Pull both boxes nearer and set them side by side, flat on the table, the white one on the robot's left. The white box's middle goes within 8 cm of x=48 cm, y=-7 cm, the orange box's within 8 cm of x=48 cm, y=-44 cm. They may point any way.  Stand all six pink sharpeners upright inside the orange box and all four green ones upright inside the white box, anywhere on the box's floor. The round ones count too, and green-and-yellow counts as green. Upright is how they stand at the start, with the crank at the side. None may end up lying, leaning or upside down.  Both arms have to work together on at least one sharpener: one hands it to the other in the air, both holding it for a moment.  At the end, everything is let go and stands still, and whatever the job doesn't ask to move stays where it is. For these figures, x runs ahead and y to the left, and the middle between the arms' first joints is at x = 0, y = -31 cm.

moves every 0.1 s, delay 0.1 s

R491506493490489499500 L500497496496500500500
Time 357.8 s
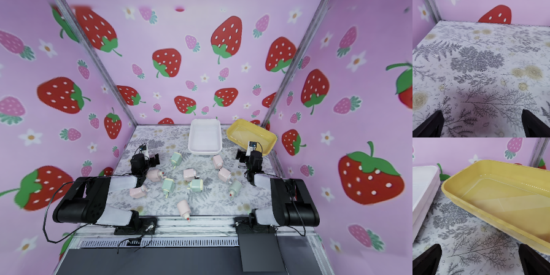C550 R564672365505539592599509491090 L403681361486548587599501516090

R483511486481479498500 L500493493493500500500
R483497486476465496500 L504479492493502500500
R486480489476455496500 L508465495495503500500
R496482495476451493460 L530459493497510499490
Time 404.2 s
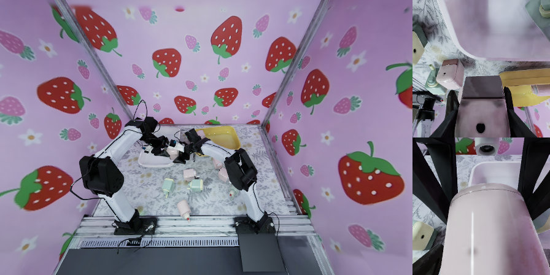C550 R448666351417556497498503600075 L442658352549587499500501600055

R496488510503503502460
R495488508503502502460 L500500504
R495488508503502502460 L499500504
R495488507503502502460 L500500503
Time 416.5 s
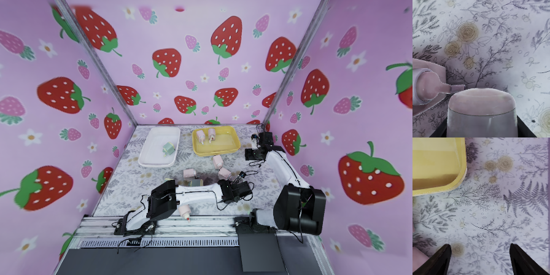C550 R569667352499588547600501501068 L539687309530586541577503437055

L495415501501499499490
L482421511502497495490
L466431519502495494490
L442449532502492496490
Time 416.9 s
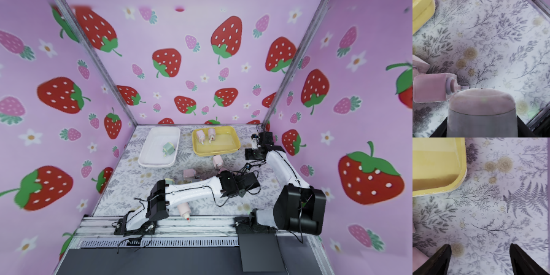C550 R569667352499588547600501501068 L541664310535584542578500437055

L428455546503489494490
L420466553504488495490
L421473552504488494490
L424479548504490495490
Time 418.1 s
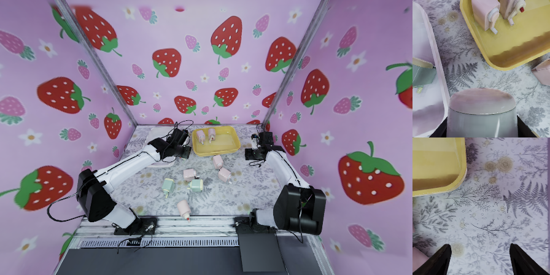C550 R569667352499588547600501501068 L463656355515584552596500473055

L428488548504492498490
L428489548504492498490
L429489550504492499490
L428491551504492499490
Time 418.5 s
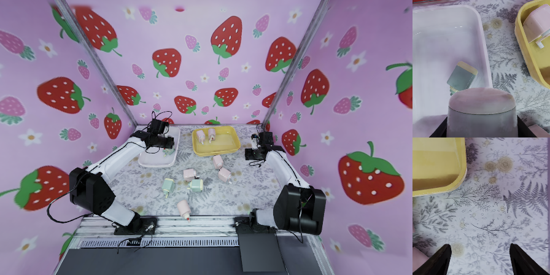C550 R569667352499588547600501501068 L435655369507584553599499487055

L427492551504491499490
L428499550505491500490
L430507549506490501490
R501499502501500499500 L450513534504493501490
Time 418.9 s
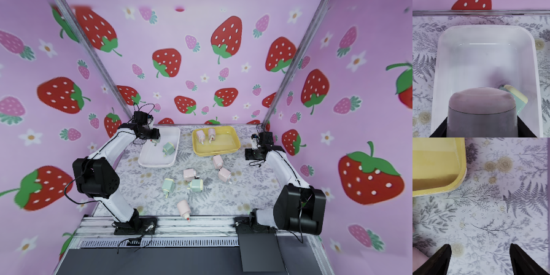C550 R570667352499588547600500501068 L409657385499584555600500502055

R501498504 L469512522502495501490
R501498504 L488501513503498500490
R501499503 L499490511505500500490
L501485511506501500490
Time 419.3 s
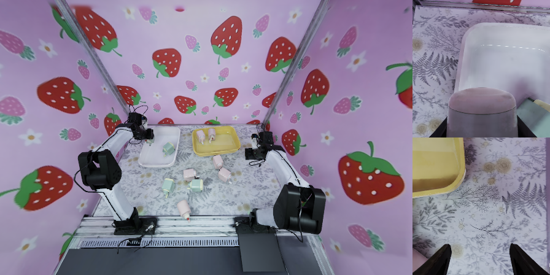C550 R570667353500588547600500500068 L397665390494585552600501509055

L500485510506501500490
L500486510506500500490
L501486509505500500490
L501488508505500500490
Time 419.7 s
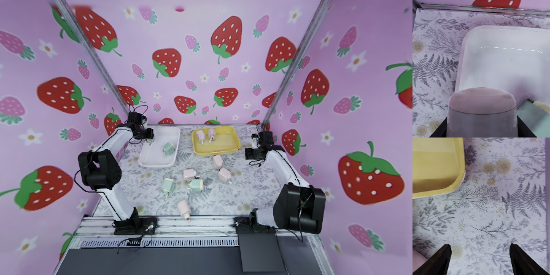C550 R570667353500588548600500500068 L397664391494584553600501509055

L501491506504500500490
L501496502
L501498499
L501499499
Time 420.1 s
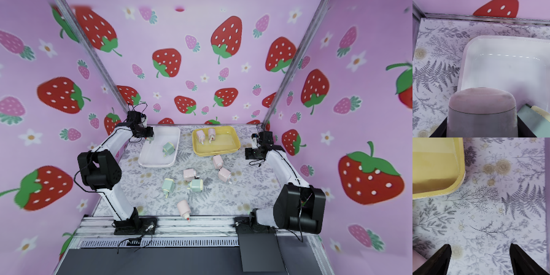C550 R570666353500588548600500500068 L397661393494582556600501509055

L501499498
hold
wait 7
L500498499
L500497500
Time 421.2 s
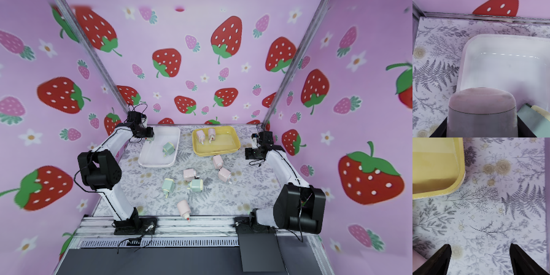C550 R570666353500588548600500500068 L397662392494583556600501509055

L500497500
hold
hold
hold
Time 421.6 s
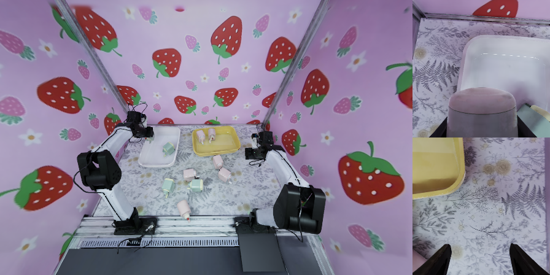C550 R570666353500588548600500500068 L397661392494582557600501509055

hold
R496498491499502500512 L501509510502500500490
R492496482497504499512 L501518520506500500490
R474488465498503499506 L501543521506500500490
R456481451500501499500 L500570517504500500490
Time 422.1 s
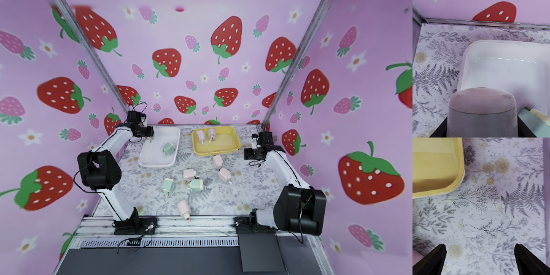C550 R569666352502588548600499499079 L397661395494580560600501509055

R444485441502499500500 L500584506497500500490
R443493439503501500500 L500584499493500500490
R445503439503502501500 L500560498494500500490
R446508441503504501500 L500537499496500500490
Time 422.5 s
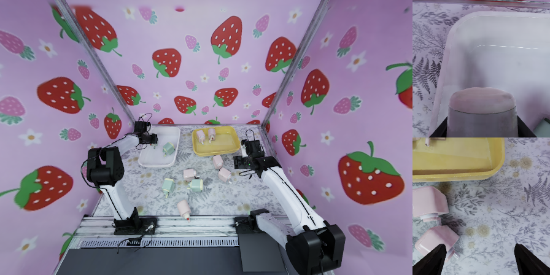C550 R548659335496584554600499509079 L398682394494582557600501509055

R446507444504504501500 L499521501
R445505447505504502500 L499518501
R441503449506502503500 L499520499497500500514
R438501450506501503500 L500521497496500500514
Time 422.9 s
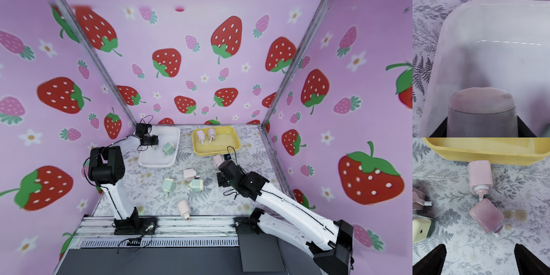C550 R523660316487582556598501522079 L398685394494581558600501509056

R436500449506499503500 L500516492494500500512
R434495450507497505500 L501514485492500500500
R430493449507496508500 L502497468490500500500
R427494447506495509500 L503479452489499499500
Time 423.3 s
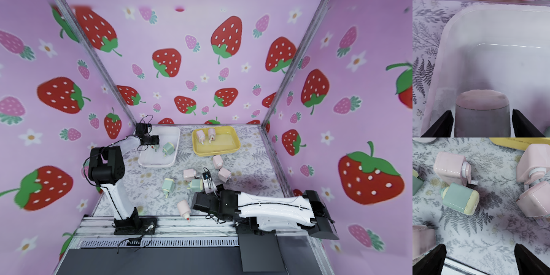C550 R499664295479580556593500536079 L398684394494581559600501509068

R428505448506494508500 L506465444490500500500
R430514449505493507500 L509462445492500500500
R452517464505495504500 L517478437491501500512
R470514478504497502500 L523496427488502500512
